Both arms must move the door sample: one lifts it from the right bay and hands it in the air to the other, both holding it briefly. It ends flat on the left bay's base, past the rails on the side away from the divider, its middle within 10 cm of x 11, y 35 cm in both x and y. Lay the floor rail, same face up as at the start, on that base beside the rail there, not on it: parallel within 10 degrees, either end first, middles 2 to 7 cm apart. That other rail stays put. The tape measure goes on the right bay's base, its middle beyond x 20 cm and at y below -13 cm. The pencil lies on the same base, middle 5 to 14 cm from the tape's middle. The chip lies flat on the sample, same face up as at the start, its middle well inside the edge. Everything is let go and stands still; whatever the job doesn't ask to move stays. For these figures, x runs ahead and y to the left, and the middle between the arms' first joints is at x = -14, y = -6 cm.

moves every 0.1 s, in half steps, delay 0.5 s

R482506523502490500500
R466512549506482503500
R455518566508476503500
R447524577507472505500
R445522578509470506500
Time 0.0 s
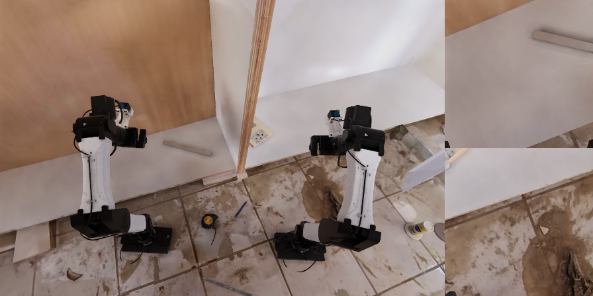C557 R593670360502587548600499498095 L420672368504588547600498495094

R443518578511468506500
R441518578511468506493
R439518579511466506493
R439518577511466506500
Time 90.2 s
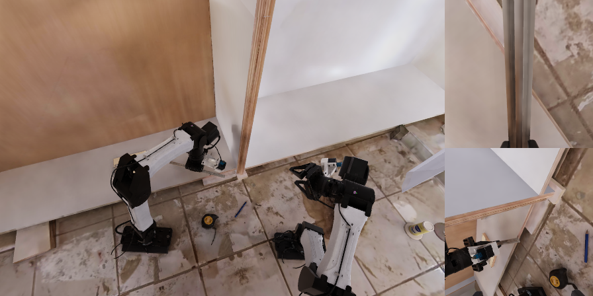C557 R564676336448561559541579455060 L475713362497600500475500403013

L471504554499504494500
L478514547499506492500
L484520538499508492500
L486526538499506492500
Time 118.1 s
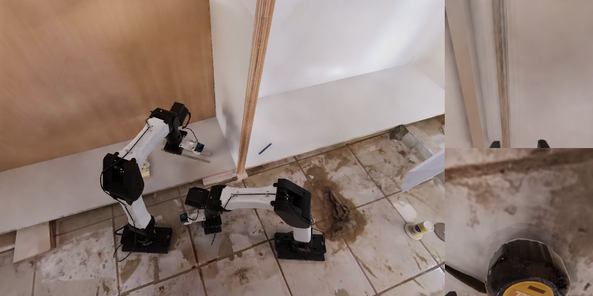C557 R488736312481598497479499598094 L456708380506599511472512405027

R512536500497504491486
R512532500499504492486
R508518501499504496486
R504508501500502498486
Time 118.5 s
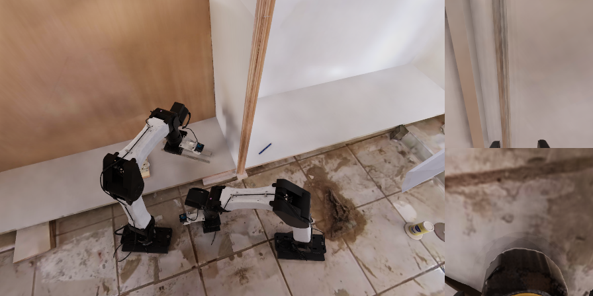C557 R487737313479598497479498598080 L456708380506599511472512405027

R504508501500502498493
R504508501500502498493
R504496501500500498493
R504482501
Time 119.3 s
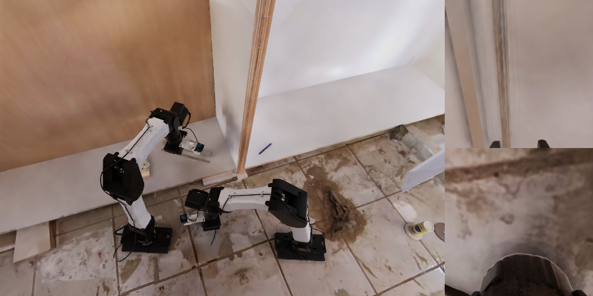C557 R488740312482598497481500598063 L456708380506599511472512405027

R489442504503500509490
R491446505503500509490
R485446506502500511490
R481444507504500513490
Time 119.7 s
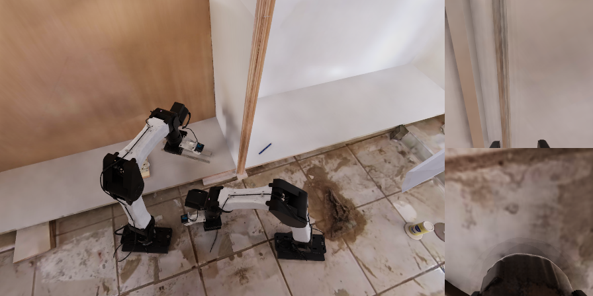C557 R489739312486599496481501598063 L456708380506599511472512405027

R481450505504500515490
R487462504502500511490
R496482501
R498498502
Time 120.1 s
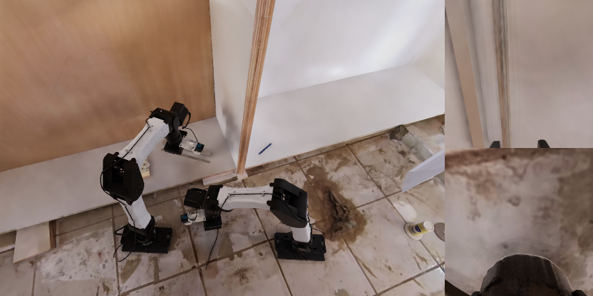C557 R490737312488599495481503598063 L456708380506599511472512405027

R502508500
R500508500
R500508500
R500508500
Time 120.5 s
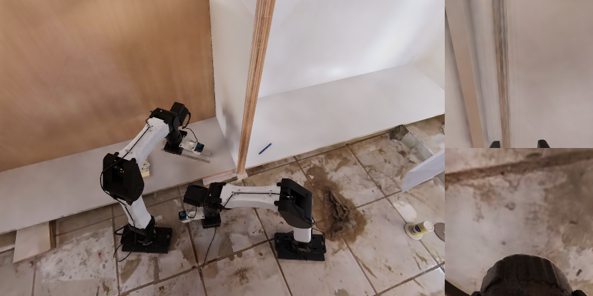C557 R488730312482598497481500598063 L456708380506599511472512405027

R500508500
R500506500
R500508500
R500508498
R500506498
R502506498
R502504500
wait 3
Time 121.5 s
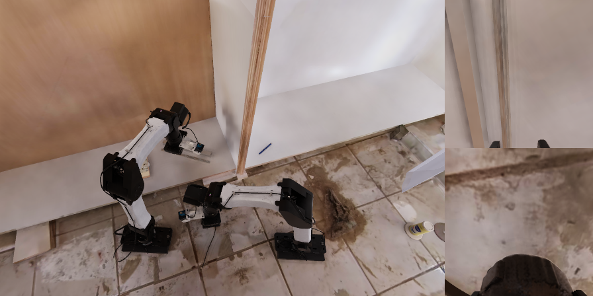C557 R488730312482598497481500598062 L456708380506599511472512405027

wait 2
R527490510500508498490
R551480522499518494490
R576470530499528492490
R567464527501526494490
R571456526503528496490
R575458526503528494490
R593462529502532490490
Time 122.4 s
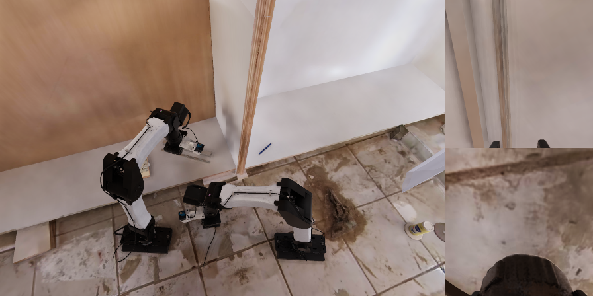C557 R489731313484599497482500598062 L456708380506599511472512405027

R575470524502526490490
R577470523502528490490
R582470519502530490490
R598468522502534490490
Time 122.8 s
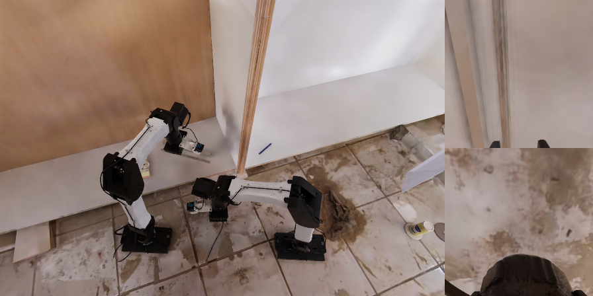C557 R497727317486599498494501600062 L456708380506599511472512405027

R578472517501526492490
R577472514504526490490
R581476515502530488490
R595474515502534488490
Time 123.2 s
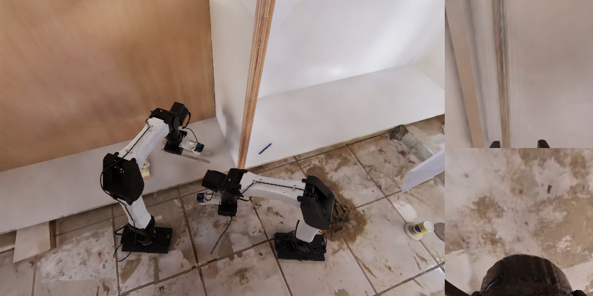C557 R507723322489599499508502600062 L456708380506599511472512405027

R604470519504538488490
R607468515504538488490
R599472512504536488490
R602476510502536486490
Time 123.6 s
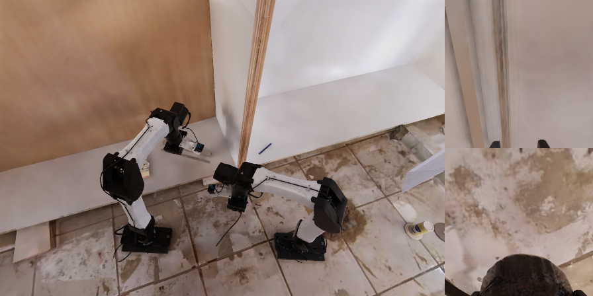C557 R517718325492600501522501598062 L456708380506599511472512405027

R604478511503538484490
R592482507502534486490
R593480511504536486490
R595480513504538486490
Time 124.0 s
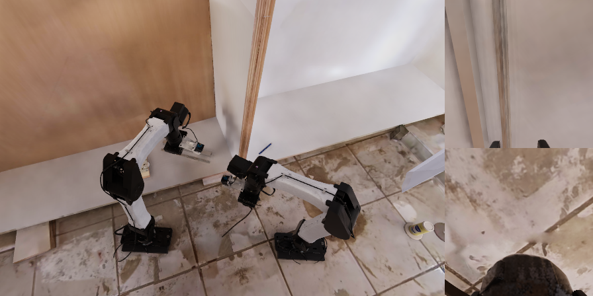C557 R530714329494600503540499592062 L456708380506599511472512405027

R583484511504534486490
R585482516505536485490
R583480524506538487490
R570482521506532489490
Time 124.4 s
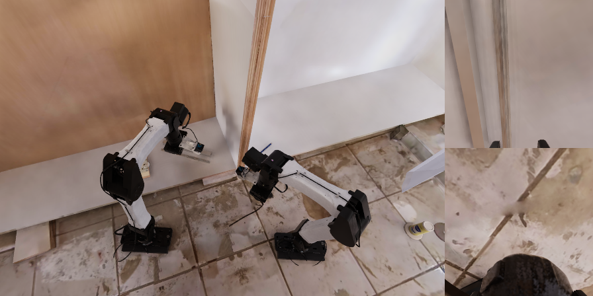C557 R542710333498600505556497583062 L456708380506599511472512405027

R570476531508536489490
R569472539510538489490
R557474534508532491490
R561478538508534489490
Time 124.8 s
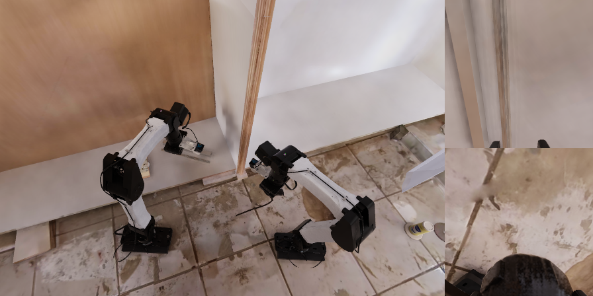C557 R553708337504600506571493570062 L456708380506599511472512405027

R562480540506536489490
R553480535506532491490
R560478544508536489490
R559478550508538491490
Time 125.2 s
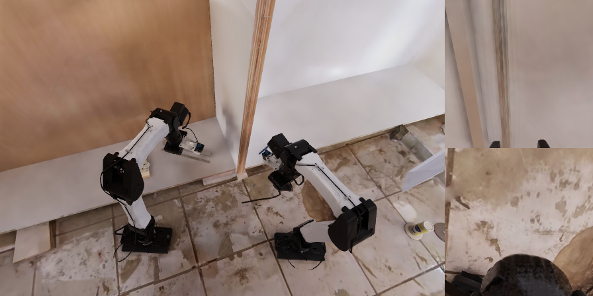C557 R563706343507599507583490555062 L456708380506599511472512405027

R550480542507532493490
R551484551507538493490
R547484558509540495490
R538484553509534495490
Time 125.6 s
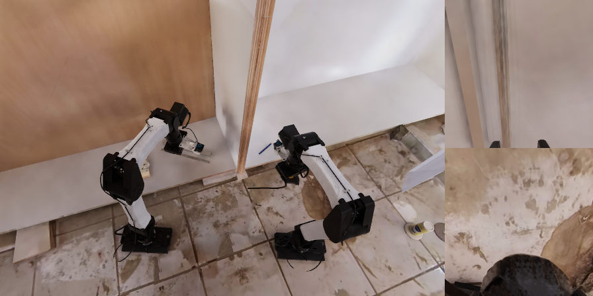C557 R570704349511599508591487539062 L456708380506599511472512405027

R535490560511538498490
R528492565511540498490
R523492560511536498490
R519498568512538500490
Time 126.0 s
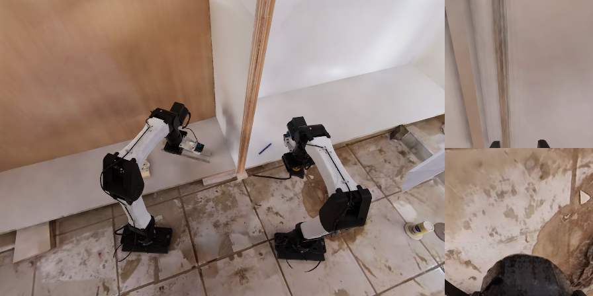C557 R577702358513599508596485522062 L456708380506599511472512405027

R515500571512542502490
R512498565512538502490
R507504572514538504490
R503510571513540506490
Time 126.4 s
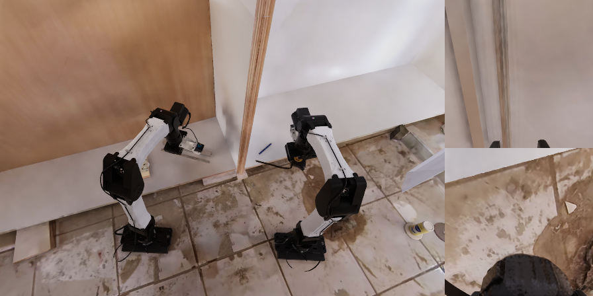C557 R580702368514599509599486505062 L456708380506599511472512405027

R501508571513538506490
R500516575511540508490
R497520579511540508490
R498520577511540508490
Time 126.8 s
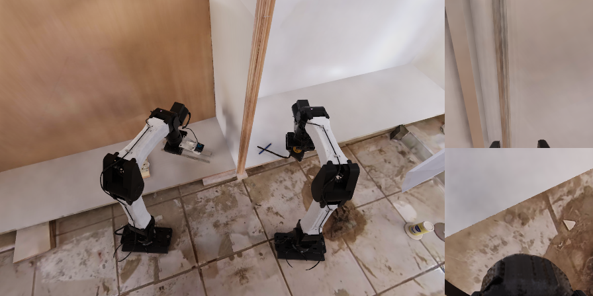C557 R582703379514599510598487487062 L456708380506599511472512405027

R497528570511536506490
R497532558509532506490
R498528550510528504490
R497522544508524503490
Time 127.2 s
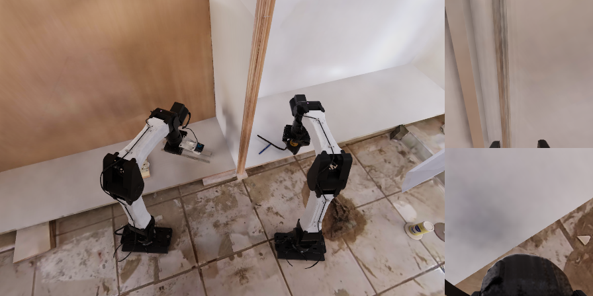C557 R581707390512599511595492471062 L456708380506599511472512405027

R499520534508518501490
R500516526508512501490
R501516516506510499490
R502518511504508499490
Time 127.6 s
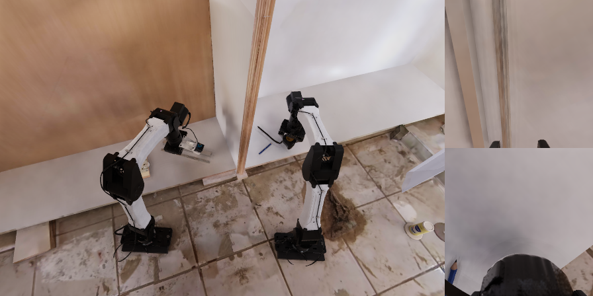C557 R579713400510599511590496456062 L456708380506599511472512405027

R503524507502506498490
R505526505
R505526505
R503524507
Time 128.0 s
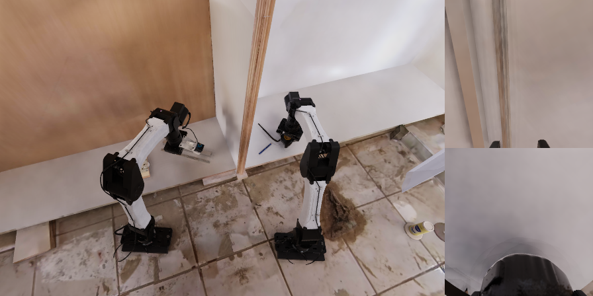C557 R579717405510599513586498449062 L456708380506599511472512405027

R503520505
R504514503
R504510501
R504508499
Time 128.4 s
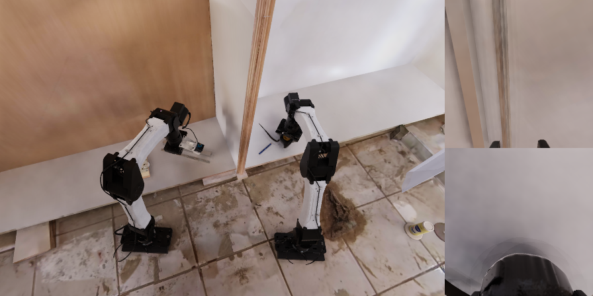C557 R579719406510599514585499448062 L456708380506599511472512405027

R504508499
R505508497
R504504499
R504504499
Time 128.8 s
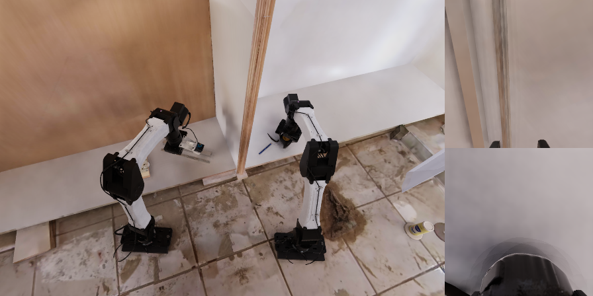C557 R579721407510599514585499448062 L456708380506599511472512405027

R504504499
R504504499
R504504499
R502504498
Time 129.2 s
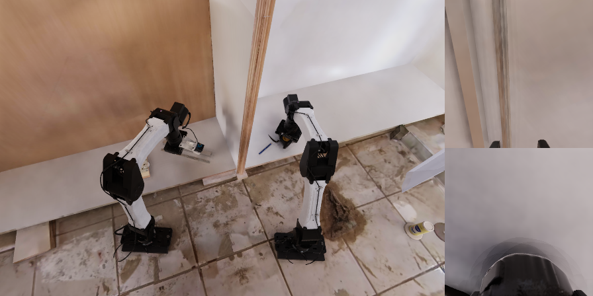C557 R579722406510599514585499447062 L456708380506599511472512405027

R502504498
R504504499
R504502499
R504502499
R502502498498502498534
R502502498498502498534
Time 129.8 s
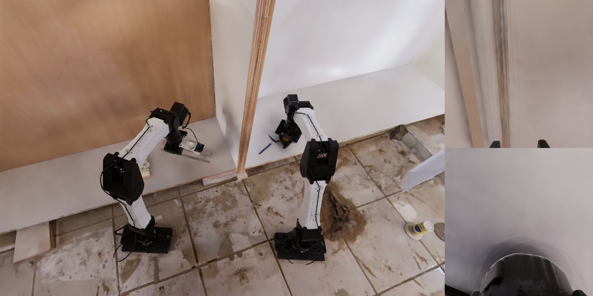C557 R579722406510599514585500447062 L456708380506599511472512405027

R500500500498500500522
R496498499
R494496501
R493494503
R493462503
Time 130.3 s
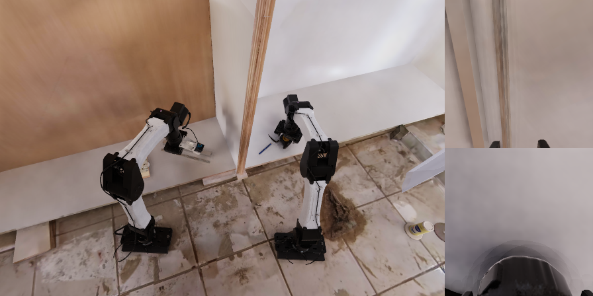C557 R579722406511598514584498446084 L456708380506599511472512405027

R494432501
R493408491508500503500
R494400473510500504500
R496398447514500504500
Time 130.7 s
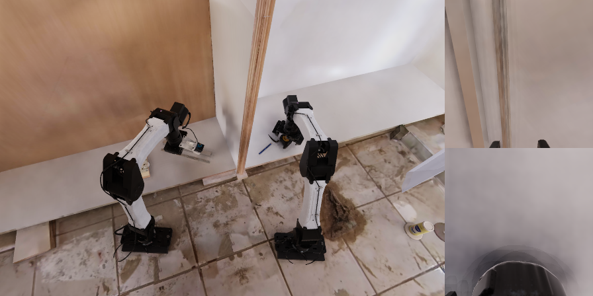C557 R580723406513598514584497446094 L456708380506599511472512405027

R496374435526500504500
R496392449526500504500
R495426471520500503500
R495470493512498504500
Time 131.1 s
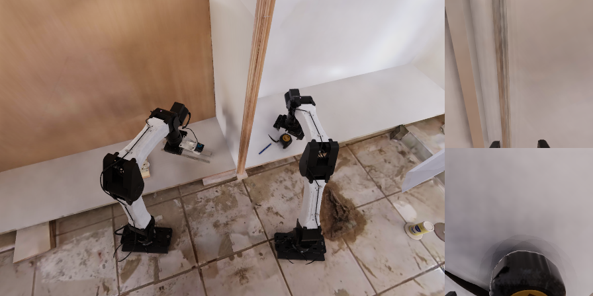C557 R580715408512598517584499446094 L456708380506599511472512405027

R494500499
R494502499
R494496501
R494494499
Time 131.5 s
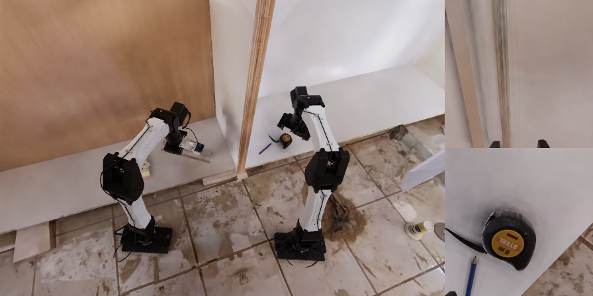C557 R580700400512596525584503446094 L456708380506599511472512405027

R496492499
R496488499
R498490498
R498490498
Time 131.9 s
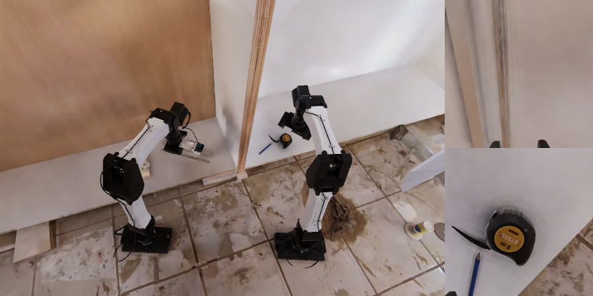C557 R580699400511596526584505446094 L456708380506599511472512405027

R500490498
R500494500
hold
hold
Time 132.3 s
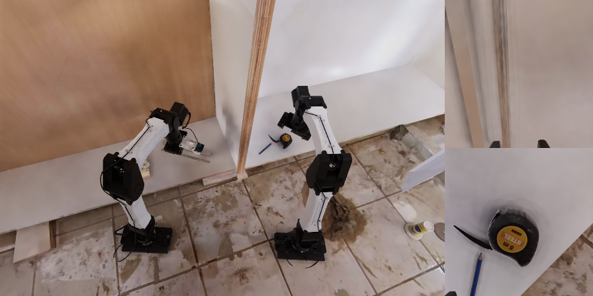C557 R579699400510596526584506446094 L456708380506599511472512405027

hold
hold
hold
hold
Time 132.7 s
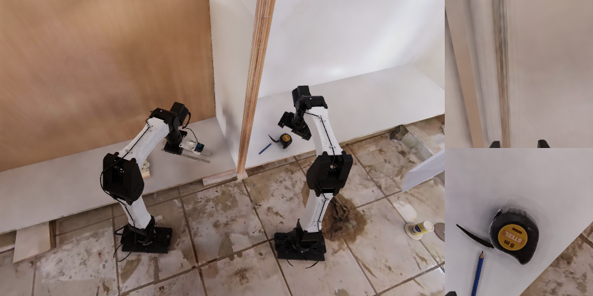C557 R579698399510596528584507446094 L456708380506599511472512405027

hold
hold
hold
hold
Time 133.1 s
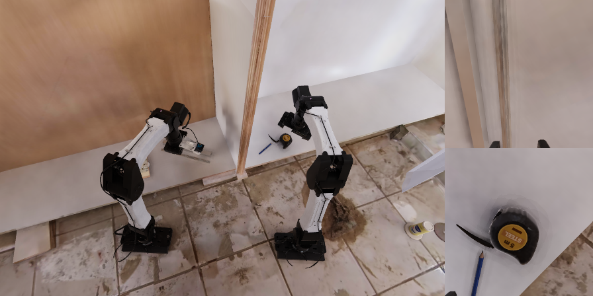C557 R579698399510596528584507446094 L456708380506599511472512405027

hold
hold
hold
hold
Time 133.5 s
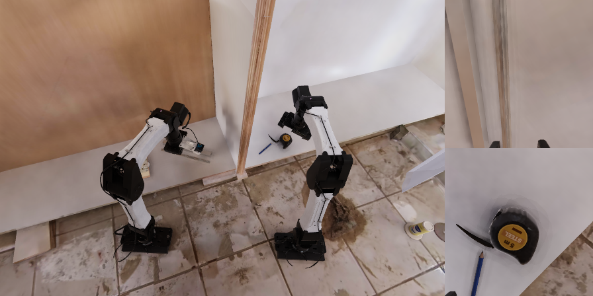C557 R579698399510596528584507447094 L456708380506599511472512405027

done
